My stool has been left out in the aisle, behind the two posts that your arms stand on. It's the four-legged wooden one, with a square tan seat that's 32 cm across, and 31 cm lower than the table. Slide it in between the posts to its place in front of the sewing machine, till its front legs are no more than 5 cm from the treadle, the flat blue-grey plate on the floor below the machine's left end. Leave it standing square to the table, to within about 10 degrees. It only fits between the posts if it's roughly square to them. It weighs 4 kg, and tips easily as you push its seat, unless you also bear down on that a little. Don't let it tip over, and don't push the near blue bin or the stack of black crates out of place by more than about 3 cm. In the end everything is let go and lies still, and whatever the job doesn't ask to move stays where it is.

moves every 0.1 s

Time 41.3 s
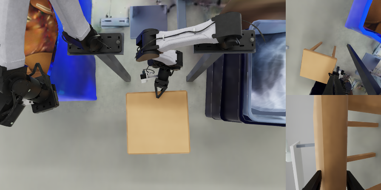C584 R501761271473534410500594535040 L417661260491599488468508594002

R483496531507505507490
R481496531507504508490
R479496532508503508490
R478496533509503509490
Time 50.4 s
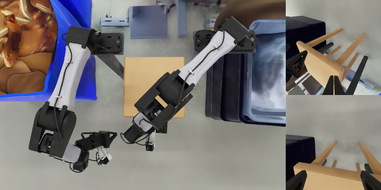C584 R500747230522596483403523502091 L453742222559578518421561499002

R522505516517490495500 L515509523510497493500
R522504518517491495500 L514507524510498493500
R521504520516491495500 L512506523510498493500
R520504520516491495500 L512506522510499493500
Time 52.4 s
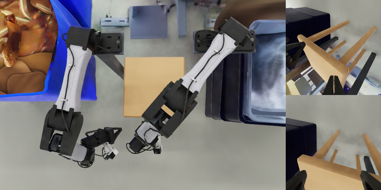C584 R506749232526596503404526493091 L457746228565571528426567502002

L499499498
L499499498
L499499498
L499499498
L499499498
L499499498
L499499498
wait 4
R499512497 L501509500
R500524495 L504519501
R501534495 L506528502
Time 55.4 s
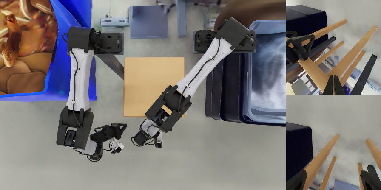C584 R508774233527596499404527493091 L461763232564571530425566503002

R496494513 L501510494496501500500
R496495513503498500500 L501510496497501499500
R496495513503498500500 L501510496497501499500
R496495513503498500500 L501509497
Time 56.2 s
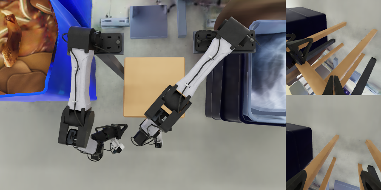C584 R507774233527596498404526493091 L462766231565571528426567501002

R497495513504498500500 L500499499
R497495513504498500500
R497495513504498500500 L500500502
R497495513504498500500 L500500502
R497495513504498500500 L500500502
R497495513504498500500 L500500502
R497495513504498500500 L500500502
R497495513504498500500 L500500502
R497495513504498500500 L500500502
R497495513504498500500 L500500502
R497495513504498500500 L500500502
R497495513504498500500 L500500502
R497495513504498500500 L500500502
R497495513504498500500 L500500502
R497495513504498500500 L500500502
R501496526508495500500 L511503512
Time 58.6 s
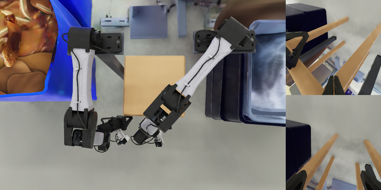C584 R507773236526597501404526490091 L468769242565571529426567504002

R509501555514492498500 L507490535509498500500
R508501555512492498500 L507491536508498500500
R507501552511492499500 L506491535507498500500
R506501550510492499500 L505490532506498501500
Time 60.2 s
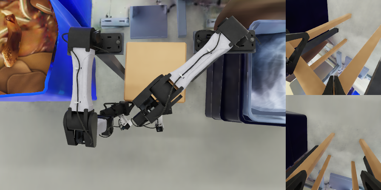C584 R506771254520598500403520488091 L471768261565569533426567505002

R510503546512495502500 L500491517504497502500
R510503545513494501500 L499491515504498502500
R511504543513494500500 L499491513504498502500
R511504540513494500500 L499491511504498501500
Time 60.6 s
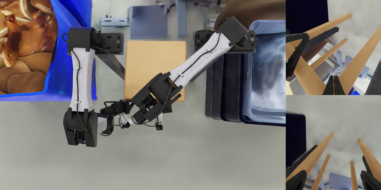C584 R506771255518598499402518488091 L472768263565569533426567505002

R512504539513494499500 L499491510504498502500
R512504539513494499500 L499491509504498502500
R512504539513494499500 L499491510504498502500
R512504539513494499500 L498492509504498501500
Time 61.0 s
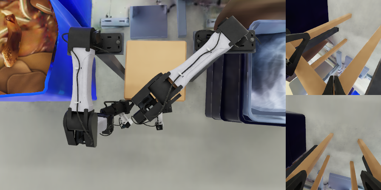C584 R506771256518598499402518488091 L472768263565569533426567504002

R512504539513494499500 L498493509504498501500
R512504539513494499500 L498494508504498501500
R512504538513494499500 L498495508504498501500
R513504538513494499500 L499496507504498501500
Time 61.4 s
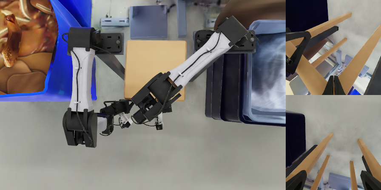C584 R505771256518598499402518488091 L471767264564569534426567504002

R513504537513495499500 L499497506504499501500
R513504537513495499500 L500498505
R513504537513495499500 L500499505
R513504537513495499500 L500499505
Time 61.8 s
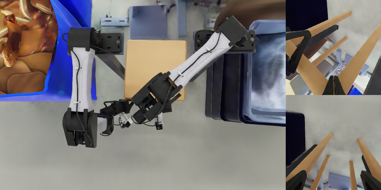C584 R505771256517598500402517487091 L471766264563569535425566505002

R513504537512495498500 L500499504
R514504536512495498500 L500499504
R514504536512495498500 L500499504
R515504543513497499500 L499500505501502500500
R516503550513499500500 L499499507500503500500
R518503555514499500500 L500500508499503500500
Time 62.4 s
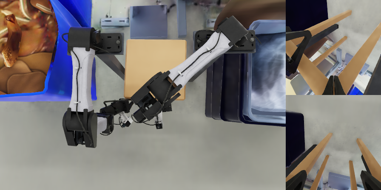C584 R505771258516599499402516489091 L471765266563568536425566506002

R520503558514498500500 L502501506497502500500
R521503557515496500500 L503504501495501499500
R521502555514495500500 L504506496493500497500
R519501553514495501500 L504507492491500496500
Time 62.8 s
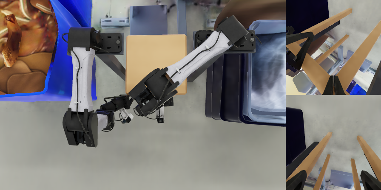C584 R507771265515599501401515492091 L472764271564567539426566508002

R517500553514495501500 L504508491489500496500
R517499554514495501500 L505509491488500495500
R517499556515495501500 L505510491487500494500
R518499557516496501500 L505511489487500494500
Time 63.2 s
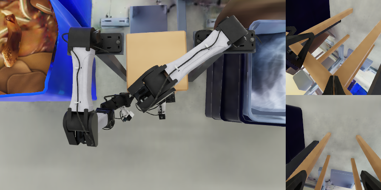C584 R509771270513599500401513492091 L473763274564565541427568507002

R519499558517497501500 L505512488486500494500
R520499560517499501500 L506513487485501494500
R521499561518500500500 L506514487485501494500
R521498562518500500500 L506515484484502494500
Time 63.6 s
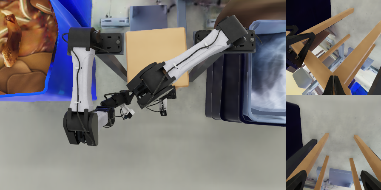C584 R509770274509600500401509491091 L473763277564564542428569506002

R522498562519501499500 L506516481484502495500
R522498562519501500500 L502507475483503495500
R522498562518502500500 L498499469483503495500
R521498561518502500500 L495492464483503495500
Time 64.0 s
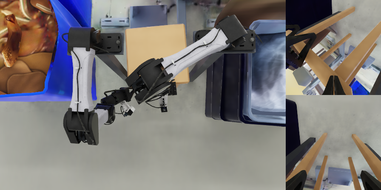C584 R509770279506600500401506491091 L473761281565562544429570506002

R521499560518503500500 L492486456482503496500
R520499558518503500500 L489483450482503497500
R520499556517504500500 L488483450482502498500
R519500556517504500500 L486483455484502498540
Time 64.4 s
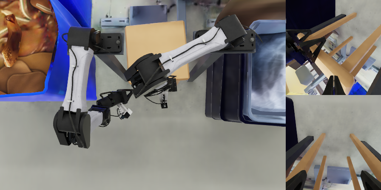C584 R509769283502600499400502491091 L471753276567562541430572505011

R519500556518504500500 L486483460485501499540
R519500555518505500500 L485483463486501499540
R519501555518505500500 L484483463486501500540
R518501555518505500500 L487492464486501500540
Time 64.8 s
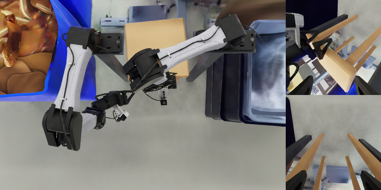C584 R508769286499600498400499493091 L468745274568561541431573505078

R517502555518505500500 L490500466486501501521
R517502554518505500500 L493507469486501501507
R517502553517505500500 L494509470486501501500
R517502552517505500500 L494509469485502501500
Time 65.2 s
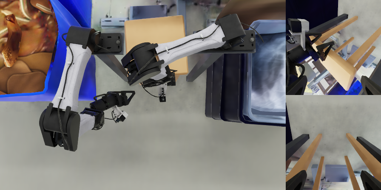C584 R506769290496600498400496495091 L467744273568561541431573505091

R516503551517505500500 L494509469485502501500
R515503551517505499500 L494509469485502501500
R514503550517505499500 L495510471486502501500
R514503549517505499500 L497510477488501500500
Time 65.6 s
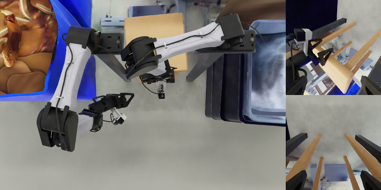C584 R505769294494600497400494496091 L466744270567564537431572501091

R513503549517505499500 L498509483491501500500
R512503547517505499500 L499507487493501500500
R511502547517505499500 L500504491496501500500
R510502547517505499500 L501502494
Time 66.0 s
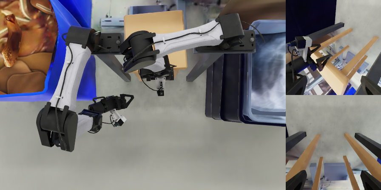C584 R504769298494600497400494496091 L465746267567566533430572497091

R509502547517505499500 L501501496
R508502546517505500500 L501500499
R507502546517505500500
R506501545516505500500 L501499502
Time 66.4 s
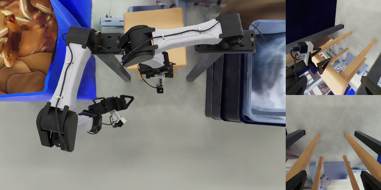C584 R503769301493600498400493497091 L465746266567567532431572496091

R505501545516505501500 L501499503
R504501545516505501500 L501500503
R502501545517506501500 L501500503
R501501544517506502500 L501500503
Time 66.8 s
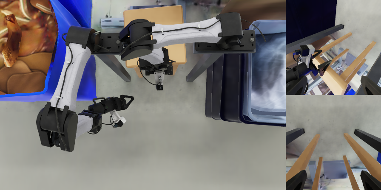C584 R502769305493600498400493497091 L466746266567567532431572496091

R500501544516506502500 L501500502
R500501540516505502500 L501500502
R501501538516505501500 L501500502
R501499520513503500500 L500500502
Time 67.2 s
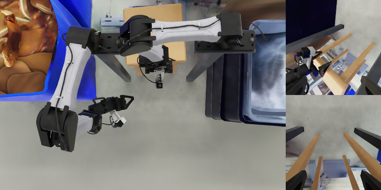C584 R502769307492600498400492497091 L466746266567567532431572496091

R502498502509501498500 L500500502
R502498502508501498500 L500500502
R502490491505502498500 L500500502
R499481478501503499500 L500500502
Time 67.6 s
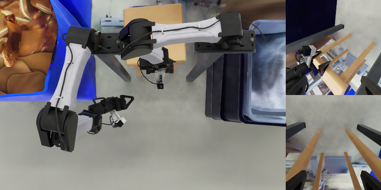C584 R504769307495600505400496496091 L466746266567567532431572496091

R497476472499503501500 L501500502
R493469475498503502500 L501500502
R490468483498504503500 L500500502
R491469488498505502500
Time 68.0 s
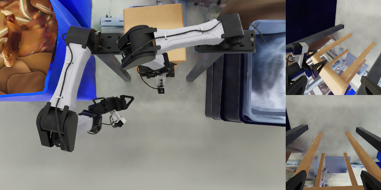C584 R504762301496600504400496495091 L466746266567567532431572497091

R493477490498504502500
R495480490499503501500 L501500502
R497482490 L501500502
R497481490
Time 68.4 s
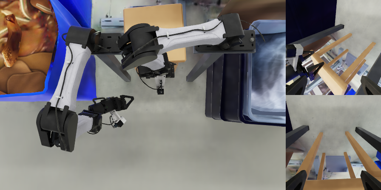C584 R504757300496600504400496497091 L466746266567567532431572497091

R495481491
R493482491499502502500
R494483492499502502500
R495483492
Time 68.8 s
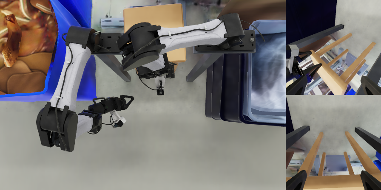C584 R504754299496600504400497497091 L466746266567567532431572497091

R495485492
R494487493
R494489494499501502500
R494490494499501502500
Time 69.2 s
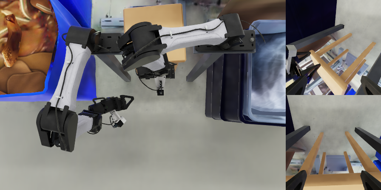C584 R504753298497600504400497497091 L466746266568567532431572497091

R494491494499501503500
R494491494499501503500
R493492495499501503500
R494496497
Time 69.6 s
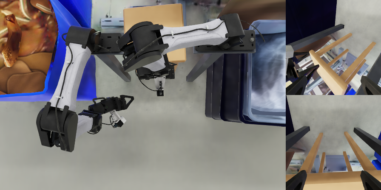C584 R503751297495600504400495497091 L466746266568566532431572497091

R496498498
hold
hold
hold
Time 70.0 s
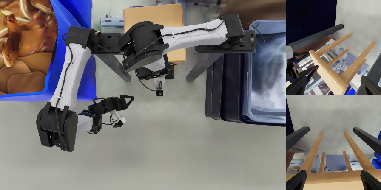C584 R503751297495600504400495498091 L466746266568566532431572497091

R498500499
R498500500
R498500500
R498500500
R498500500
hold
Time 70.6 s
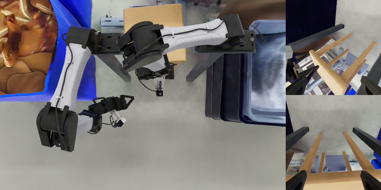C584 R503751297494600504400494498091 L466746266568566532431572497091

hold
hold
hold
hold
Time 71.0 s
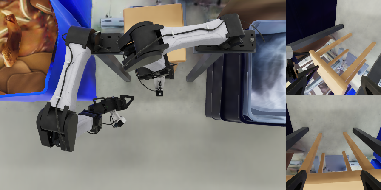C584 R503751297494600504400494498091 L466746266568566532431572497091

hold
hold
hold
hold
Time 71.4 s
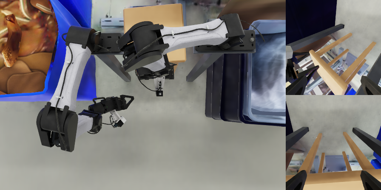C584 R503751297494600504400494498091 L466746266568566532431572497091

done
